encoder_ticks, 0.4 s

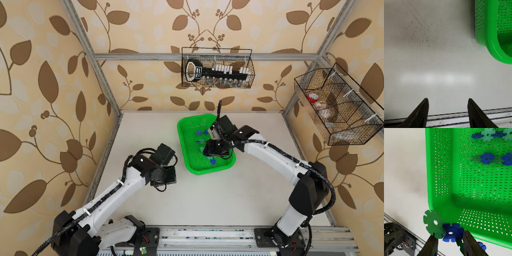R joints 38 100 90 -51 -14 34, 312 -7 184, 20 48 -85, 19 -87 -45, 31. L joints -33 67 56 -61 2 -40, 202 168 144, 24 -20 -95, 10 -97 23, 50. Camera -114 63 882, 64 0 -77, 0 -100 0
2484,3184,3067,1463,1884,2429,31,1673,2805,2680,1359,2072,1588,50

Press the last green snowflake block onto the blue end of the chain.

2485,3323,3203,1351,1977,2217,20,1745,2758,2621,1361,2070,1675,50
